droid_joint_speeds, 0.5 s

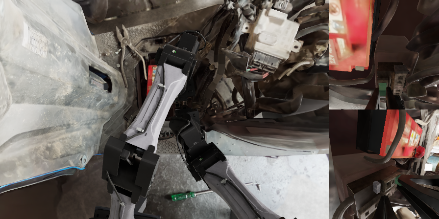R joints 42 110 59 6 18 -74, 385 71 42, 69 21 -69, 65 23 73, 0. L joints -14 134 117 -78 3 -29, 416 100 51, -11 -2 -99, 26 -97 -1, 10. Camera 259 76 774, 15 8 -98, 13 -99 -6

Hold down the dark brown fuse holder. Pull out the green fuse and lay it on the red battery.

[0.00, 0.00, 0.01, -0.02, -0.01, 0.00, 1.00, 0.01, 0.01, 0.16, -0.15, 0.00, 0.01, 1.00]
